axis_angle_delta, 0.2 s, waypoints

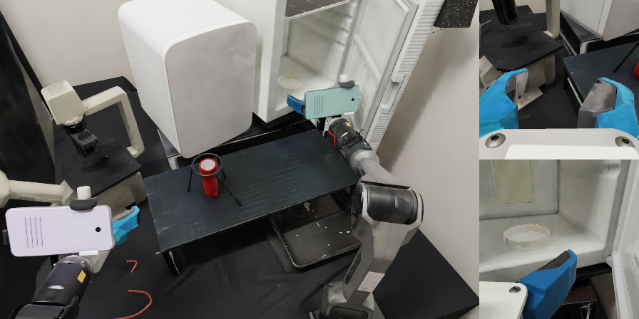R 543 -483 271, 97 -23 -8, -23 -97 4, 115. L 342 145 269, 86 -31 -40, -34 -94 0, 70. Camera -121 37 839, 63 -27 -73, -39 -92 0

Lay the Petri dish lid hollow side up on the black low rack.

right position: 0.0 -0.3 0.8; rotation: 0.15 -0.97 -0.18 1.4; gripper: 11.5
left position: 0.0 0.0 0.0; rotation: -0.86 0.47 0.21 0.1; gripper: 7.0
